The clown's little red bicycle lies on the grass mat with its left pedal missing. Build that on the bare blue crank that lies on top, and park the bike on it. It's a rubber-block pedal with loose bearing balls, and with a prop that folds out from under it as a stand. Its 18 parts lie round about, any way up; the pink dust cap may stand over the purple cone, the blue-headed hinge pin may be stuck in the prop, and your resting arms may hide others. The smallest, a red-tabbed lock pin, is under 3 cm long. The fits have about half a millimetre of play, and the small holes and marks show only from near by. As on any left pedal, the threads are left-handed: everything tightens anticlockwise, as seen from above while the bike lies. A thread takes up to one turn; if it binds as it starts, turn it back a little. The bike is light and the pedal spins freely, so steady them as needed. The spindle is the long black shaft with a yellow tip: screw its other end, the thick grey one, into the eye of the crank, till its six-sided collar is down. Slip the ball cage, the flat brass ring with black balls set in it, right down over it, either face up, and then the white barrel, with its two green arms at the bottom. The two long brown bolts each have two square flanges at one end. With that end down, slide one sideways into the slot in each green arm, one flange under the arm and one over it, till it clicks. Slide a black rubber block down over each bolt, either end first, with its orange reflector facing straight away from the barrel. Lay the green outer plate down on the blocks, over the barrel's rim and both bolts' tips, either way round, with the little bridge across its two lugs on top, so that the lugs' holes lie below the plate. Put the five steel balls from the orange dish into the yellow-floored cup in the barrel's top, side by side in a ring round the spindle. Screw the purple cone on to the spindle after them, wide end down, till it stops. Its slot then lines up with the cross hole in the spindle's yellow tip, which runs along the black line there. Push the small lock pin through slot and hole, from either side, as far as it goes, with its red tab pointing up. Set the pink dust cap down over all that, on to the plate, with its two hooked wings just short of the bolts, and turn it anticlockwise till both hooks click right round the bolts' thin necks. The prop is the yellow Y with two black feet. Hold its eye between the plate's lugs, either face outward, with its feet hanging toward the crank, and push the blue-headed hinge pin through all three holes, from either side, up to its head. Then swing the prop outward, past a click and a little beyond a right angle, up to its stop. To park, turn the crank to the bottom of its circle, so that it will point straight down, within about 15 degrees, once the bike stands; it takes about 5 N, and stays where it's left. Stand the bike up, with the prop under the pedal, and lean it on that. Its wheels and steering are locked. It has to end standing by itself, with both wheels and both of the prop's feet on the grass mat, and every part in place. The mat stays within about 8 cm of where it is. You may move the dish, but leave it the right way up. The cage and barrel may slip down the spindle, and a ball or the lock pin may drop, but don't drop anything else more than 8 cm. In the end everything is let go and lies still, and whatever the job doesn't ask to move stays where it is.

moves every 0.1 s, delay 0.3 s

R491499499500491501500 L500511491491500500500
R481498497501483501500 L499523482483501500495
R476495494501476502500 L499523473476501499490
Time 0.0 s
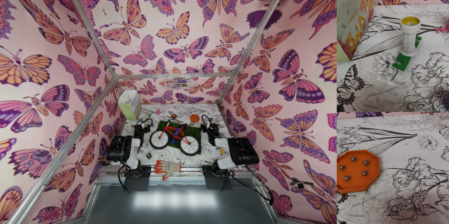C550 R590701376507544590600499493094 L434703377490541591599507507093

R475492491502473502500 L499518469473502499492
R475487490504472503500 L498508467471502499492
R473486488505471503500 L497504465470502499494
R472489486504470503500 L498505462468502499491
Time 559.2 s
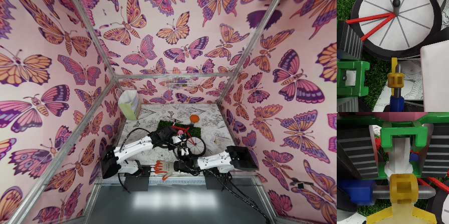C550 R524693320483536592598500519056 L517682319560579512518502402011

L502495500
R501502500 L502496500
R502502500 L502496500
R502502500 L502496501
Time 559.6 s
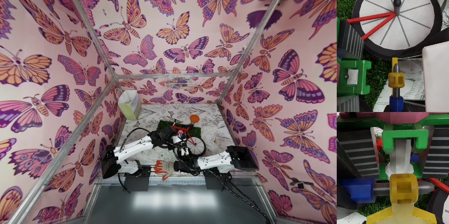C550 R523693320482536592598500519056 L517682319560579512518501402010

R502502500 L502496501
R502502500 L502496501
R502502500 L502496501
R502502500 L502497501
R502502500 L502497501
R502502500 L502497501
R502502500 L502497501
R502502500 L502497501
R502502500 L502497500
R501502500 L502498501
R501503500 L502498501
R501503500 L502498501
R501503500 L501498501
R501503500 L501498500
R501503500 L501498500
R501503499 L501498500
R501503499 L501498501
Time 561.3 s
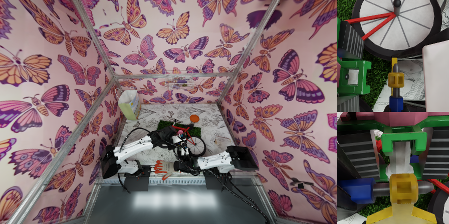C550 R523692320482535592598501519056 L517681319560579512518501402010

R501503499 L501498500
R501502499 L501498500
R501501500 L499500500500500500491
R500500500500500500490 L497502500499500501491
R501500500 L495504500499499502491
R502499501501501500490 L494505499499499503491
R502499501 L493505498498500503491
R503499501 L492506497498500504491
R503499501 L490507497498500504491
R503499501 L489508496498499505491
R504499502502502499490 L487509496497499505491
R504499502 L486509495497499506491
R504498502 L486509495497499506491
R503498502 L486509495497499506491
R502498501 L486509496497499506491
R500498501 L486509496498499505491
R500498501 L487509496498499505491
R499498501 L488508496498499505491
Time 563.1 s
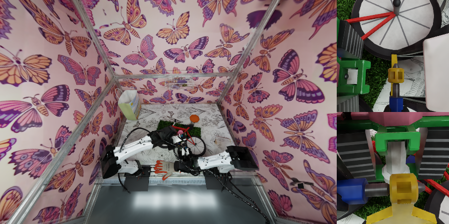C550 R524692320483534592598500518056 L516681319559580512518501402010

R498499500 L490509497498500505491
R498499500 L492509497498500504491
R498498500 L495509498499500503491
R497497500 L497508498
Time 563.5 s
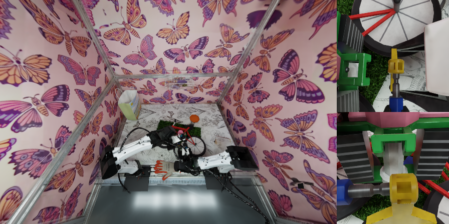C550 R525692320484534593599500517056 L515681318558580512519500402010

R496496499 L498508499
R496496499 L499507499
R496496500 L500505500
R496496500 L500504500
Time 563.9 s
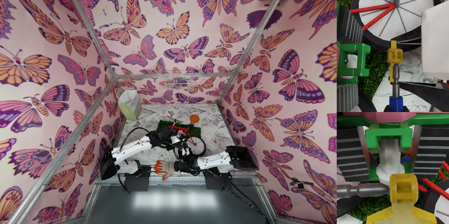C550 R526693320486534593599498516056 L513682318557581511519500402010

R496496500 L500504500
R497497500 L500503501
R498497500 L501503501
R498497500 L501502501
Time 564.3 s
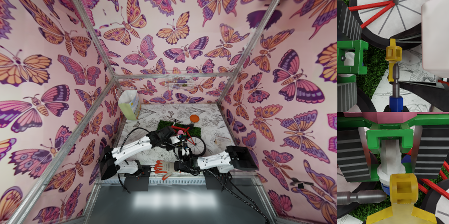C550 R525693320485534593599498516056 L513682318557582511519500402010

R499498500
R499498500
R499498500
R499498500
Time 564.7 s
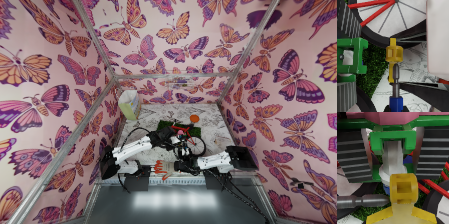C550 R525693320485534593599499517056 L513683318556582511519500402010

R499498500
R499498500
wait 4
R500499500 L496500498499501500491
L492501497
R498500500499499501490 L487500499499502501491
R497501501 L483497502498503500491
R497503502498499500490 L483493506498503499491
R498505503497499499490 L486491507498503498491
R498506504497499499490 L490490505498503498491
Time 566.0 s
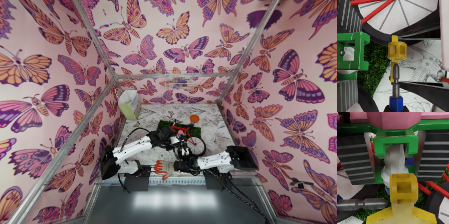C550 R524692320484533593599500517056 L511684319555583511519501402010

R499506503497499499490 L494489503498503498491
R499506502497499499490 L498488503499503498491
R500507502497499499490 L500488504499503498491
R500507503497499499490 L500490505498502498491
